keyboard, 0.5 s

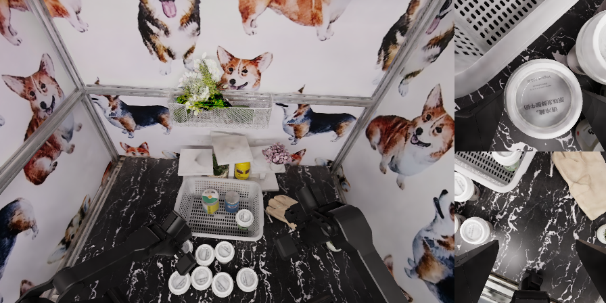R 228 652 259, -10 97 23, 92 0 40, 82. L -144 827 291, 27 93 25, 68 1 -74, 71. Camera 893, 2 72 69, 100 -3 0

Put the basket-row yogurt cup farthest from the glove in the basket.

L> a9 r27 s4 x4
